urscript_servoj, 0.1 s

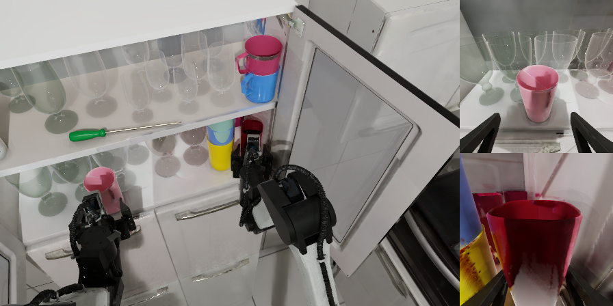R joints 3 131 56 71 26 1, 544 -278 75, 92 -38 -6, -38 -93 1, 68. L joints -18 104 38 54 -18 -3, 458 146 119, 98 0 -20, 0 -100 -2, 87. Camera -30 -9 866, 58 -20 -79, -33 -94 0
servoj([0.0601, 2.2907, 0.9837, 1.2327, 0.4525, 0.0247]) # right
rq_move(70) # right
servoj([-0.3088, 1.8150, 0.6550, 0.9407, -0.3072, -0.0513]) # left
rq_move(19) # left

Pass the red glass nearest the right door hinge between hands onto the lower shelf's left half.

servoj([0.0645, 2.3217, 1.0103, 1.2242, 0.4616, 0.0266]) # right
rq_move(20) # left
